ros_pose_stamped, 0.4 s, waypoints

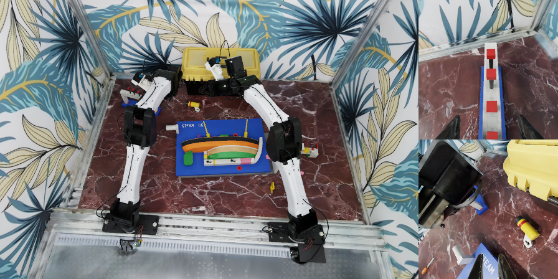R 514 70 175, 24 81 -53, 62 -55 -56, 15. L 527 339 97, 21 80 -56, 96 -27 -3, 59. Camera -179 10 979, 50 2 -87, 5 -100 1
right_pose: {position: {x: 0.5137, y: 0.0699, z: 0.1752}, orientation: {x: -0.840, y: -0.242, z: -0.260, w: 0.409}}
right_gripper: {position: 0.0152}
left_pose: {position: {x: 0.5267, y: 0.3388, z: 0.0967}, orientation: {x: -0.710, y: -0.527, z: -0.365, w: 0.292}}
left_gripper: {position: 0.0585}

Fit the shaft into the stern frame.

right_pose: {position: {x: 0.5137, y: 0.0699, z: 0.1752}, orientation: {x: -0.840, y: -0.243, z: -0.260, w: 0.409}}
right_gripper: {position: 0.0141}
left_pose: {position: {x: 0.5073, y: 0.3058, z: 0.1241}, orientation: {x: -0.708, y: -0.530, z: -0.369, w: 0.287}}
left_gripper: {position: 0.0598}
